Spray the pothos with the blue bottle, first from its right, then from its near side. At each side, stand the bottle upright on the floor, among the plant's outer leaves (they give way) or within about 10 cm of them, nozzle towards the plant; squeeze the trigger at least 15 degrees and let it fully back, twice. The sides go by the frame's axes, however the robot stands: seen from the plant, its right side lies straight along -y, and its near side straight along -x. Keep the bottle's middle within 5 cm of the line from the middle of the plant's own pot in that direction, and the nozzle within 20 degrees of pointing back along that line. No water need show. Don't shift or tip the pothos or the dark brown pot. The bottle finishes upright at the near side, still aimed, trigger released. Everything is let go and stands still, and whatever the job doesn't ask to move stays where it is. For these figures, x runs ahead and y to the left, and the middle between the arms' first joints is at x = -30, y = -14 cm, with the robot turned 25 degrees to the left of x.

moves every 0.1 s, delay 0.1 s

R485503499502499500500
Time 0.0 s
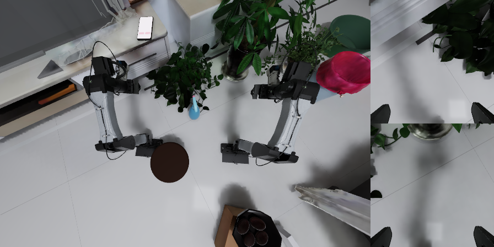C574 R594648333502589546600500497092 L417648344504587550600500491092

R471506497503498500500
R461506495505498500500
R461503494506500500500
R462504494506502500500
R464506495506503500500
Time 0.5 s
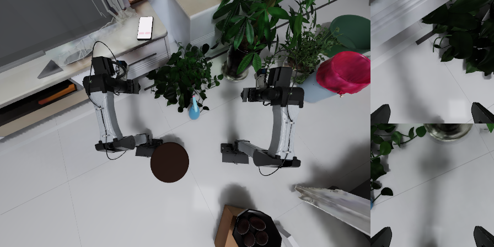C574 R577652332497586550600501506092 L417648344504587550600500491092

R465507495506503500500
R466505495506504500500
R467505496506504500500
R467505497506505500500
R467505497507505500500
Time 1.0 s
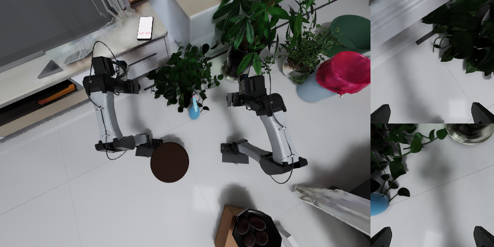C574 R559656330494584554599500511092 L417648344504587550600500491092

R467504498507505500500
R468504498508505501500
R467505499508505500500
R467508500507504500500
R466508501506504499500
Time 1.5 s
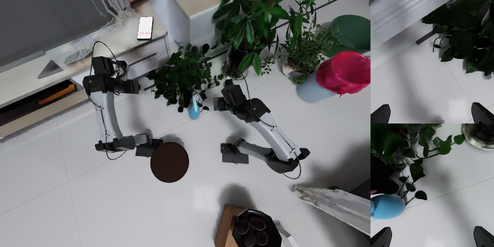C574 R542659328490579560599501515092 L417648344504587550600500491092

R465508501507504499500
R464507501507503500500
R465506501508503500500
R466506500508503500500
R467506500507503500500
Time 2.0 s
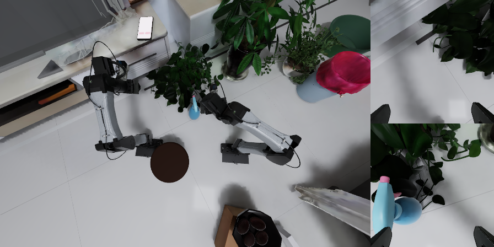C574 R525663326489575565598500517092 L417648344504587550600500491092

R478503501506503500500
R481500502506503500500
R482496503507503501500
R481496503506502501500
R483494503506502502500
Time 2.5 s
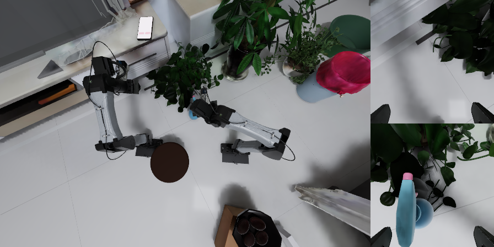C574 R516668325490574567598497518092 L417648344504587550600500491092

R484490503506502503500
R485489503506501503500
R486488504506501503500
R487488504506501503500
R486487504506501503500
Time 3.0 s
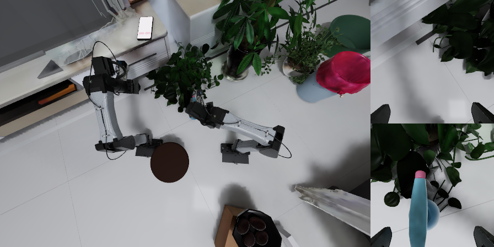C574 R512669325490573568598497518092 L417648344504587550600500491092

R486487503506501503500
R489487504505502503500
R492487504505502503500
R494486504505502503500
R495486504505502503500
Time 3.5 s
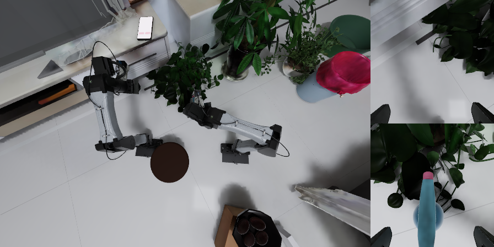C574 R510670325490572569598497518092 L417648344504587550600500491092

R495487503504501503500
R495487503504501503500
R495489503504501502500
R497493502
R499497501
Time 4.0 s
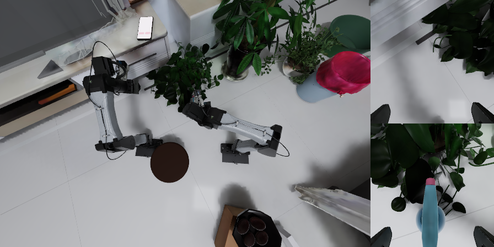C574 R509666326489569571599498517092 L417648344504587550600500491092

hold
hold
hold
hold
R498507504499500500481
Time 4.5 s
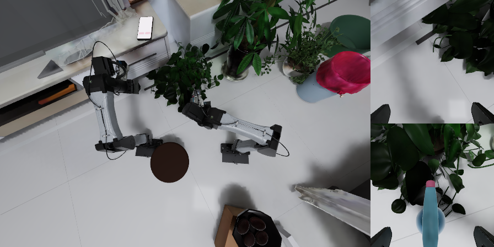C574 R509666326489569572599498517092 L417648344504587550600500491092

R498512507499500500481
R499516508499500499490
R503517505498500498500
R506521504497499496481
R508523504497499495481
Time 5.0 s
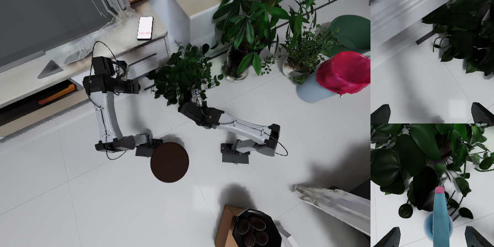C574 R505666328486566574599503516063 L417648344504587550600500491092

R508524504496499494490
R507524504496499494500
R506524505496499495500
R507524504496499495500
R508522502496499495500
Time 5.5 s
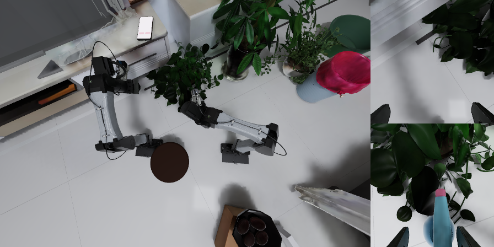C574 R505670330486566574599503516054 L417648344504587550600500491092

R508519501497499495500
R508517500497499495500
R508516500497499495500
R508516500497499495500
R508516500497499495500
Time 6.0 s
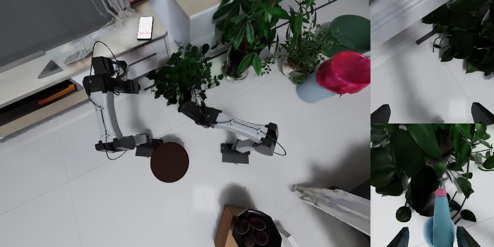C574 R505671330487567573599502516054 L417648344504587550600500491092

R507512500497499496500
R504506500498499498500
R502503500
R501502499
hold
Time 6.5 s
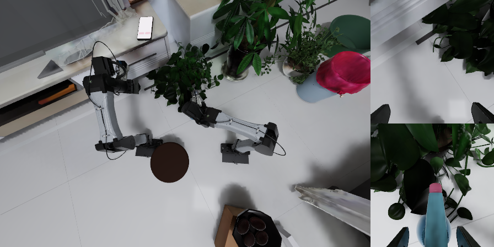C574 R507674330488569572599499517054 L417648344504587550600500491092

hold
hold
hold
R500499500500500500460
R500499500500500500460
R500499500500500500467
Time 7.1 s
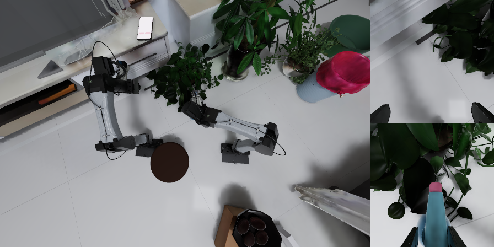C574 R507674330488569572599499517021 L417648344504587550600500491092

R500499500500500500480
R500499500500500500480
R500499500500500500480
R498483504503501503490
R496466507507502507490
R502459510507499507490
R507452514507495507490
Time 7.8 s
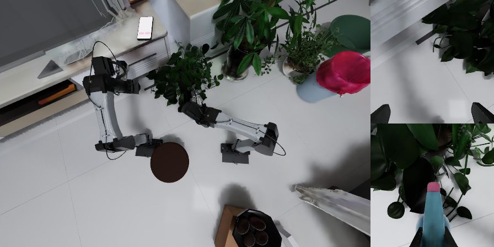C574 R507674330488570571598498518021 L417648344504587550600500491092

R517447521509489507490
R524442524510483508490
R519450517510485506490
R521466514508481501490
R520476516507477500490
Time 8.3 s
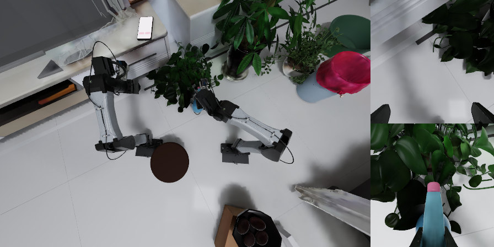C574 R516662339476565572595502530021 L417648344504587550600500491092

R514480512506480501490
R516476513508478501490
R515474516508475502490
R510476512508478502490
R511476515509477501490
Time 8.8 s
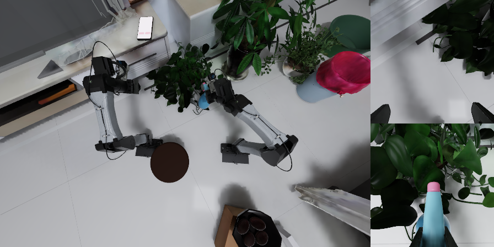C574 R529663349465567566588500547021 L417648344504587550600500491092

R511476518509474502490
R505476516508476503490
R504477521509475502490
R503474525509473503490
R499470522510475505490
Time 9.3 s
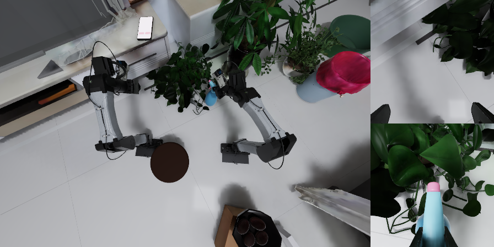C574 R538667356454570554576500565021 L417648344504587550600500491092

R501472526511475505490
R501475527511472505490
R498474525511475506490
R496476522512478505490
R493476518512479506490
